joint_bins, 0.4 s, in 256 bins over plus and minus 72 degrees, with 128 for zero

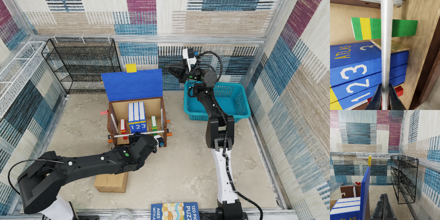R joints 6 149 138 67 -74 54, 549 -88 356, 6 97 24, 100 -7 0, 0. L joints -55 95 56 -6 -52 51, 337 54 136, 89 10 -45, -45 -4 -89, 10. Camera -115 -61 876, 63 -1 -78, -2 -100 0

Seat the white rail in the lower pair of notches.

128 128 128 128 128 128 0 127 132 133 122 126 121 0
